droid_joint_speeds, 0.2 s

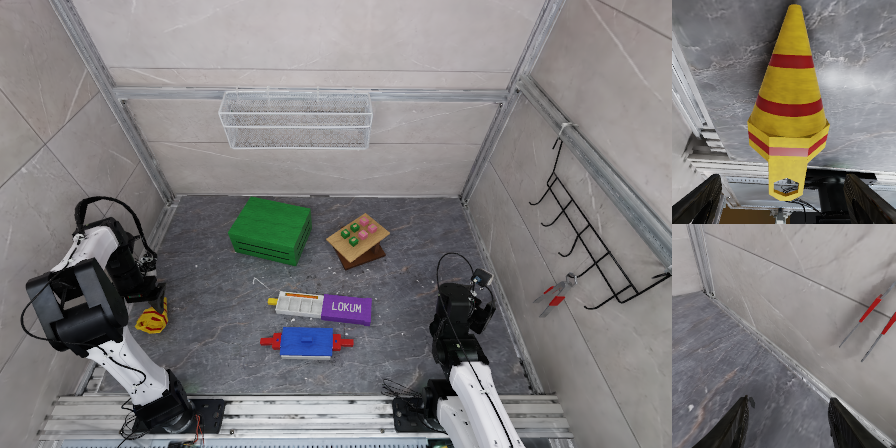R joints 1 38 17 -5 48 10, 231 -428 167, 61 -74 -30, -73 -67 17, 55. L joints 27 105 81 -85 -7 19, 226 446 96, -34 -3 -94, 12 -99 -1, 87. Camera -138 -54 877, 65 -1 -76, -1 -100 1

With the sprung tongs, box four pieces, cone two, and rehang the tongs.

[-0.44, 0.31, 0.06, 0.35, 0.06, 0.08, 0.41, 0.00, 0.03, 0.00, 0.02, -0.01, 0.00, 0.04]
